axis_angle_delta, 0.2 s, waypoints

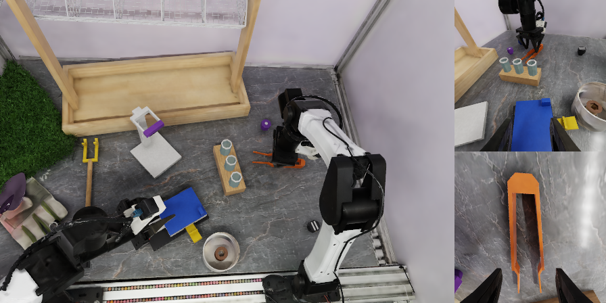R 374 -282 45, -1 1 -100, -98 19 1, 58. L 187 49 170, 48 -81 -35, -88 -47 -13, 37. Camera 5 -6 865, 42 -13 -90, -6 -99 11

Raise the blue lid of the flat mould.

right position: 0.1 0.0 0.3; rotation: -0.35 -0.93 0.10 0.3; gripper: 5.8
left position: 2.6 2.3 2.9; rotation: -0.35 -0.68 0.65 9.8; gripper: 3.8
